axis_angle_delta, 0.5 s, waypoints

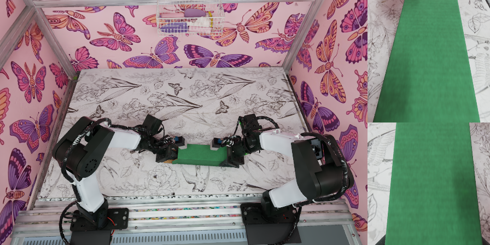R 221 -159 30, 8 59 -81, 99 -10 2, 67. L 238 18 21, -7 -75 -66, -100 9 1, 20. Camera -156 9 877, 54 -2 -84, -4 -100 0

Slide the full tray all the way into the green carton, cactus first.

right position: 0.1 -0.2 0.0; rotation: -0.51 0.56 -0.65 1.2; gripper: 6.3
left position: 0.3 1.7 0.5; rotation: -0.70 -0.68 -0.22 1.9; gripper: 2.0
